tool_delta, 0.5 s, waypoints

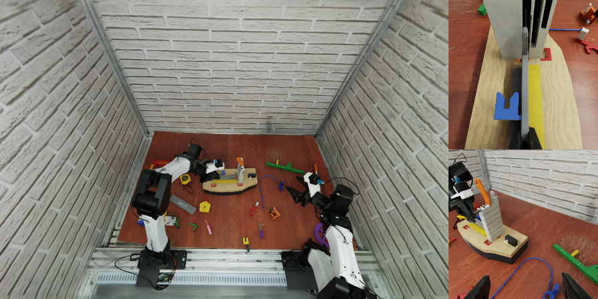R 316 705 370, -62 22 75, 77 -1 64, 70. L -22 825 470, 76 65 3, 5 0 -100, 7. Camera 915, 1 79 62, 100 -2 0

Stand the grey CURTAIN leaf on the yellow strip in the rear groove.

R500500500500500500499 L506497498501502501493
